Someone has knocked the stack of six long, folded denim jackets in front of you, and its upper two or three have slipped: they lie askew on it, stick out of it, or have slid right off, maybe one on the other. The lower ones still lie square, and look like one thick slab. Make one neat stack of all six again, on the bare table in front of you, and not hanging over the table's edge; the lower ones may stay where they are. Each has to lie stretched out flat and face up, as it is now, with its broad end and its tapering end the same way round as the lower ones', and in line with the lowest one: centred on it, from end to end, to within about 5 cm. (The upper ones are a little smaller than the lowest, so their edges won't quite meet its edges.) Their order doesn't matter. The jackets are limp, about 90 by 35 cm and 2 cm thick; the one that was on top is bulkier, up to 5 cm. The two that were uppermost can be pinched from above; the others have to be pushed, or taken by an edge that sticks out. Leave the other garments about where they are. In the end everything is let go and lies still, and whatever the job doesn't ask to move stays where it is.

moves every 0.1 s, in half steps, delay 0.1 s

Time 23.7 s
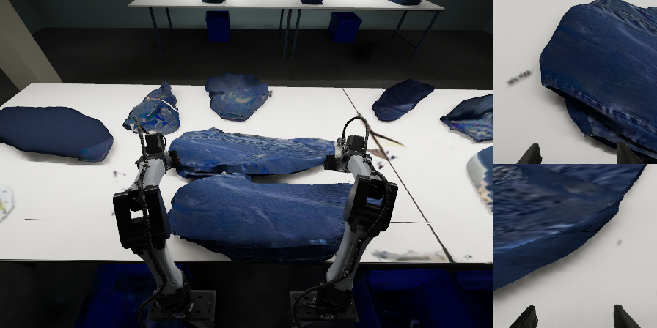C549 R599685412499578563599509490062 L420674403489571570592481533060

R501446536529508491500 L473496555518522522500
R503448532527506491500 L472496543514514519500
R505448532525506492500 L472488541516510517500
R509448529525508492500 L472482541516508517500
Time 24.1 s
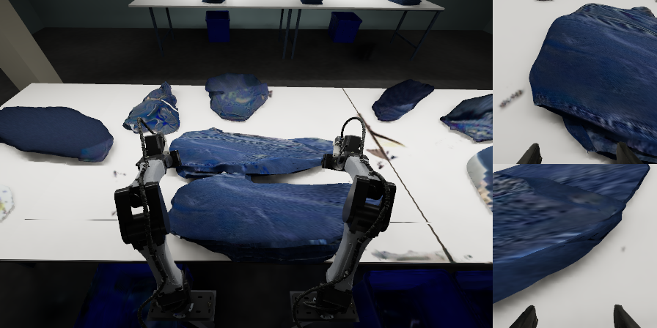C549 R597684414500575566599510488062 L420675408494566574597486520060

R507448529525506492500 L472482543515508515500
R505448528525506492500 L472484541515508515500
R507448528523506492500 L471486535513504513500
R507448528523506492500 L471486535513504513500
